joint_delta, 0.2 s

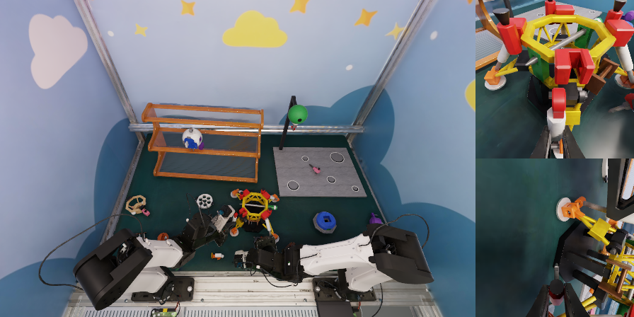R joints 82 85 37 -13 39 -34, 144 -20 61, 67 26 -69, 67 17 72, 14. L joints -41 75 7 42 10 3, 213 78 75, 55 -72 -43, -78 -62 3, 13. Camera -138 74 882, 64 -2 -77, 0 -100 2

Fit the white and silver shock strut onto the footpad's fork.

R500500500500500500486 L484497500497485493487
